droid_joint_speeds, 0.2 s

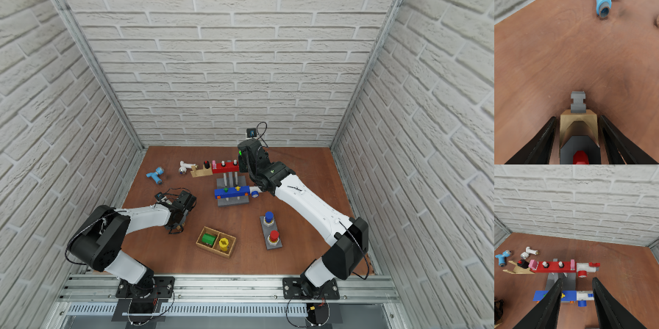R joints 41 88 88 -34 28 17, 387 -81 318, 86 12 -49, 14 -99 0, 40. L joints -26 91 38 -23 -37 -67, 285 276 21, 44 45 -77, 71 -70 0, 58. Camera -140 -73 889, 64 1 -77, 1 -100 0

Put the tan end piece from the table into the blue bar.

[0.00, 0.00, 0.00, 0.00, 0.00, 0.00, 0.55, 0.00, 0.01, 0.00, 0.01, 0.01, 0.01, 0.38]
